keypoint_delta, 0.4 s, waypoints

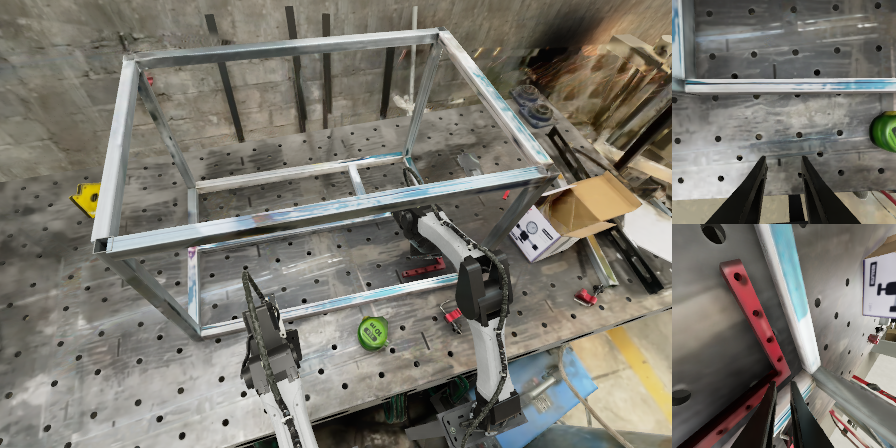R 338 901 498, 57 82 8, 82 -56 -14, 15. L -106 806 206, -9 91 40, 97 0 23, 36. Camera 954, 3 83 55, 100 -3 0

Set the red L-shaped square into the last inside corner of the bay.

R501506506515491489505493511 L501501500495499500504499503
